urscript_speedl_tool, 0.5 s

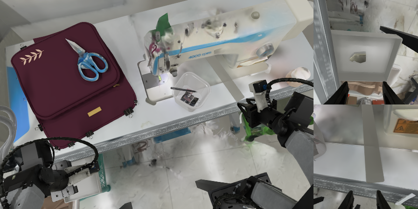R 297 705 231, -37 67 64, 90 8 43, 35. L -288 726 -21, -1 100 -1, 36 0 -93, 54. Camera 751, -1 95 31, 100 1 0

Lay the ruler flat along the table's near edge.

speedl(in_tool([-0.006, 0.005, 0.007, 0.00, 0.01, 0.00]), a=5) # right
rq_move(157) # right
speedl(in_tool([0.000, 0.000, 0.000, 0.00, 0.00, 0.00]), a=5) # left
rq_move(108) # left
